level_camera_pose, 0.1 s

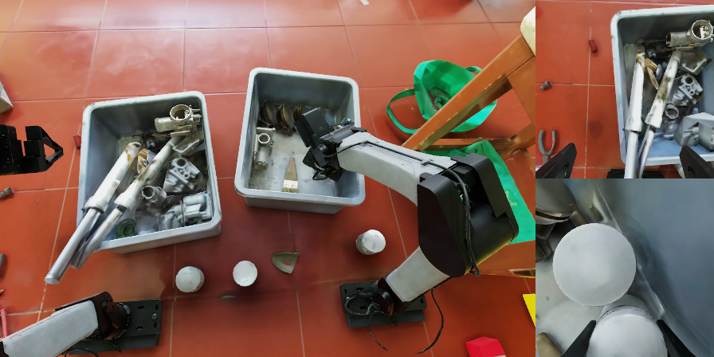R 196 675 324, 25 91 33, 84 -3 -54, 55. L -375 409 203, -3 90 43, 99 -2 11, 95. Camera 719, 4 92 38, 100 -5 0
R549669331525591533584497446055 L406602301497590543599498511095

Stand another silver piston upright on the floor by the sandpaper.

R548668331523592532585497447015
